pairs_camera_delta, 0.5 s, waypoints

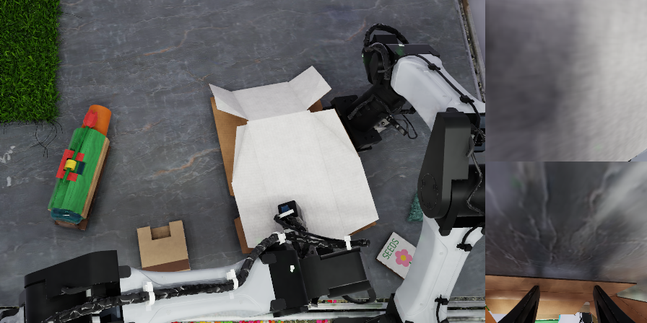R 169 -36 917, -46 47 75, 40 87 -30, 59. L 125 180 802, 31 7 95, 91 -32 -28, 0. Camera 850, 5 -36 -93

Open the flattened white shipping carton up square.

R: position x=+0 y=+6 z=+12 rotation rx=+0.0 ry=+0.6 rz=-1.3 grip=+1 | L: position x=-3 y=-37 z=-30 rotation rx=+0.4 ry=+0.0 rz=+0.0
